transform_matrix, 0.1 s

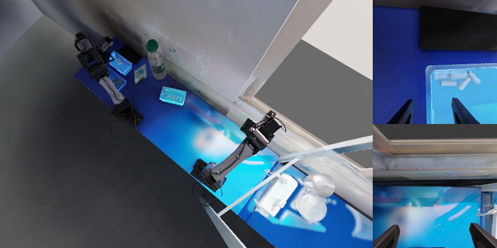R 275 -354 302, 46 0 -89, 1 -100 1, 92. L 206 628 46, 45 -16 -88, -5 -99 16, 51. Camera -108 -222 1348, 19 14 -97, 60 -80 0
right matrix: 0.886 0.012 0.464 0.275 0.013 -1.000 0.000 -0.354 0.464 0.006 -0.886 0.302; gripper: 0.092
left matrix: 0.891 -0.046 0.451 0.206 0.030 -0.987 -0.159 0.628 0.453 0.155 -0.878 0.046; gripper: 0.051

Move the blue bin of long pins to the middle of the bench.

left matrix: 0.887 -0.030 0.461 0.216 0.038 -0.989 -0.139 0.632 0.460 0.141 -0.877 0.037; gripper: 0.046
